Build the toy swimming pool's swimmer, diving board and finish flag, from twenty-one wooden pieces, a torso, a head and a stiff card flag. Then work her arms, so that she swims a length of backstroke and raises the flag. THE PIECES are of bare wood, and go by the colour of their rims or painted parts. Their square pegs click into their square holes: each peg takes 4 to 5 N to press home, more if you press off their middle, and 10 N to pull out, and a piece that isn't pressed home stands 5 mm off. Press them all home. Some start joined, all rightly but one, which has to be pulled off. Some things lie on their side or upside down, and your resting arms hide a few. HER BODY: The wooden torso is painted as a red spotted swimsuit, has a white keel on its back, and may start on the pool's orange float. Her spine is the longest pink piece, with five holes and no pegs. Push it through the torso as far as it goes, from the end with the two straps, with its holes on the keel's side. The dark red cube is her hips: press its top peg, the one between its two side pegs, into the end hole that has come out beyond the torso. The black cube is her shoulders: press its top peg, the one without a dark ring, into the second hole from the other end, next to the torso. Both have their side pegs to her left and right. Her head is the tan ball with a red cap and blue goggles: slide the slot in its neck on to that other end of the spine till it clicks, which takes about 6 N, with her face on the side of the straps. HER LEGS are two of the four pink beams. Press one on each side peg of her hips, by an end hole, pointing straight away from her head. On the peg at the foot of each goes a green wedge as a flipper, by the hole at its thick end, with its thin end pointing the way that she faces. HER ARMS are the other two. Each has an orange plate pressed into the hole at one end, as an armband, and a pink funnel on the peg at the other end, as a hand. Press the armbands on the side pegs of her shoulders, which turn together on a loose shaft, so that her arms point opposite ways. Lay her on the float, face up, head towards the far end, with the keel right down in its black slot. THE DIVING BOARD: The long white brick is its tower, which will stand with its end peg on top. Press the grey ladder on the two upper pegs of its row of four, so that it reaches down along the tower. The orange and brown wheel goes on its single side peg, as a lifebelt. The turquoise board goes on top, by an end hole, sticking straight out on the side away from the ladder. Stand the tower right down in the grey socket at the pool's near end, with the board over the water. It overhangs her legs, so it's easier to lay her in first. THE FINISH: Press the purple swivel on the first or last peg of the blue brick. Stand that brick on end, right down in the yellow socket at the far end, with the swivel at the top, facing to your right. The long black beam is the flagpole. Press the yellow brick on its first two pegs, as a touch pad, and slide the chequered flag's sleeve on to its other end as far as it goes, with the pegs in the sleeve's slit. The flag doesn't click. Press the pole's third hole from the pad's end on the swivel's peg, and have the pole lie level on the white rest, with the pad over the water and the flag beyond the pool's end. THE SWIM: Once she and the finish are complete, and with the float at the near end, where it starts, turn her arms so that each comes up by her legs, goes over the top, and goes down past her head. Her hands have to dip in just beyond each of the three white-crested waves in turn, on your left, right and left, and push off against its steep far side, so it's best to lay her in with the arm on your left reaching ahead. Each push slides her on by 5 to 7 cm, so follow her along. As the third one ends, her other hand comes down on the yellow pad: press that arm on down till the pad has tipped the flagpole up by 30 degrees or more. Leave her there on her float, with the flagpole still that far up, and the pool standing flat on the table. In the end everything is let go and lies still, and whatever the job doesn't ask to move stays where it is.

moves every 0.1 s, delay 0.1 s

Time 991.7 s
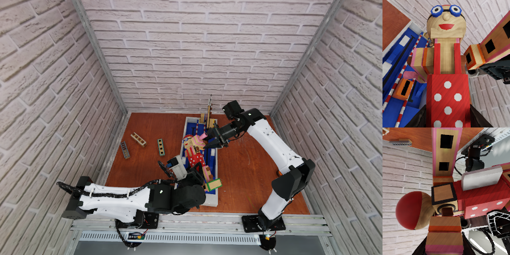C551 R508644339414544475532510406031 L504655323533532589568427501046

L499498499
hold
hold
hold
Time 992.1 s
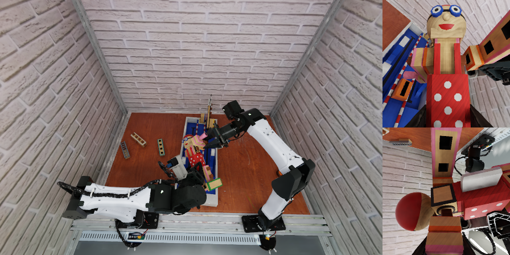C551 R508644339414544475532510406031 L504654323533531589567426501046

hold
hold
hold
hold
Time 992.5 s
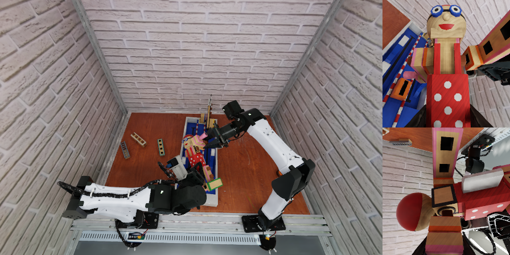C551 R508644339414544475532511406031 L504654323533531589566425501046

hold
hold
L500502501503497502490
L502504501505494502490
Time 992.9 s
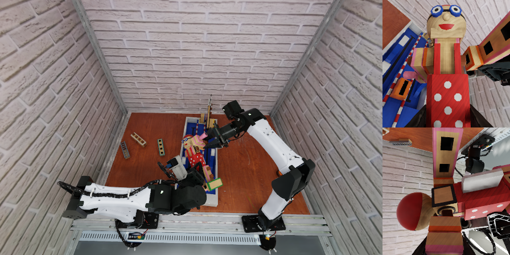C551 R508644339414544475532511406031 L504654323533531589566425502046

L504505502507492501490
L504504502508491499490
L501500502506493497490
L498498502504495497490
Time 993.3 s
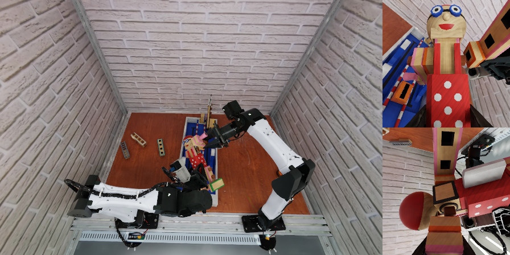C551 R508644339414544475532511406031 L506656323526526593568427501046

L497499502502497498490
L498501502
L498502501
L499502501
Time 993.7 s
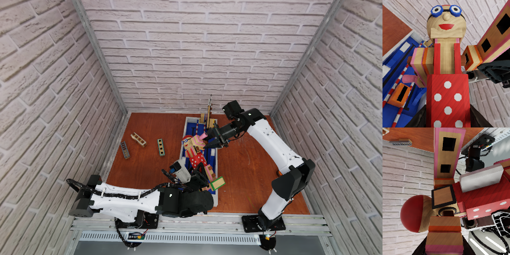C551 R508644339414544475532511406031 L506655323525524594566425501046

L498502501
L499502501
L499502501
L499503501
L499502501
L499502501
L499503501
L499503501
L499503501
L499503501
L499503501
L498503501
L498503501
L499504501
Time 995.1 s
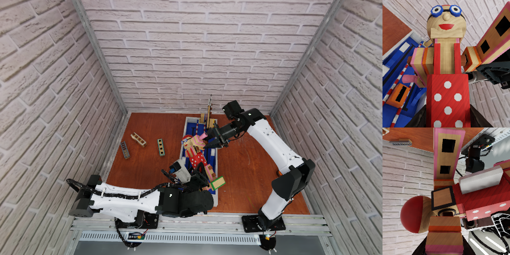C551 R508644339414544475532511406031 L506655323525523594565424501046

L499504501
L499504500
L498504500
L498504501
L498504501
L499506501503497502490
L501508502506494502490
L501511503508491503490
L501512502508490503490
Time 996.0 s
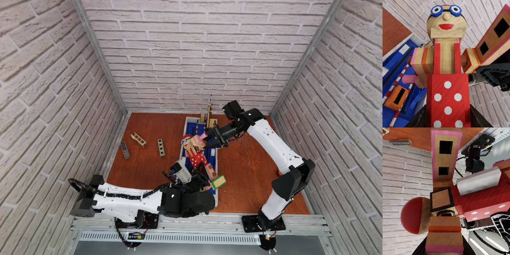C551 R508644339414544475532511406031 L507655324520519596565424501046

L499508501506493502490
L497504501504496501490
L496500500502498500490
L495501500
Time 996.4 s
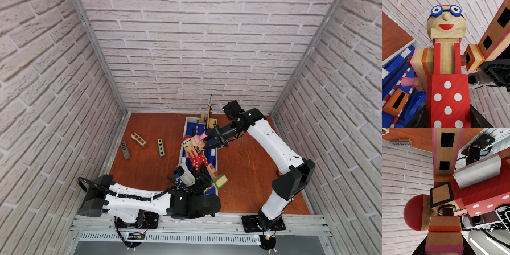C551 R508644339414544475532511406031 L507657324515515598565424502046

L495503500
L496504500
L496504500
L496504500
L496504500
L496504500
L496504500
L496504500
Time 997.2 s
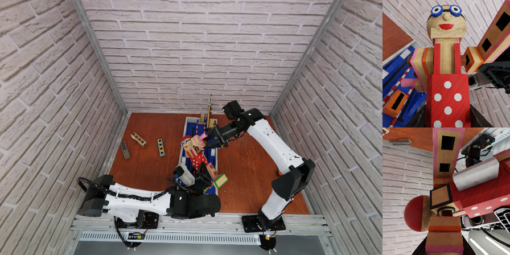C551 R508644339414544475532511406031 L507657324515515598565424502046

L497502500
L497501500
L497501500
L497501500
L497501500
L497501500
L497501500
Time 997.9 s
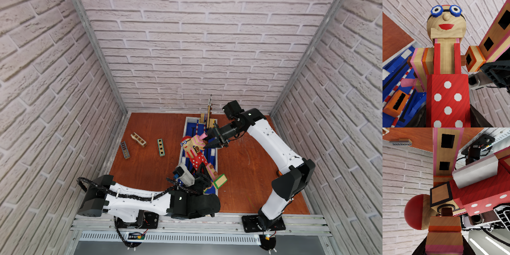C551 R508644339414544475532511406031 L507657324515515598566425502046

L498500500
L498499500
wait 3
L501500501503496500490
L503501502506493500490
